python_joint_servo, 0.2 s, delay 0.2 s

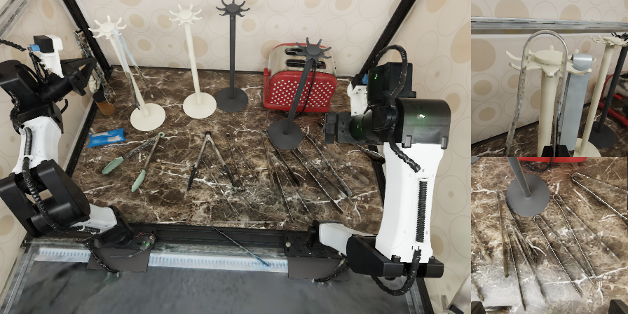R joints 1 68 102 -94 1 0, 212 -303 340, 49 1 -87, 2 -100 0, 91. L joints 31 79 61 16 62 -2, 397 371 355, 85 -52 -1, -52 -85 7, 3. Camera -158 -40 862, 48 0 -88, 4 -100 2
right.servo_j([0.020, 1.189, 1.784, -1.646, 0.011, 0.003])
right.gripper.move(0.091)
left.servo_j([0.539, 1.373, 1.069, 0.275, 1.085, -0.038])
left.gripper.move(0.003)

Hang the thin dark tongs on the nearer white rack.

left.servo_j([0.532, 1.373, 1.074, 0.365, 1.098, -0.060])
left.gripper.move(0.000)
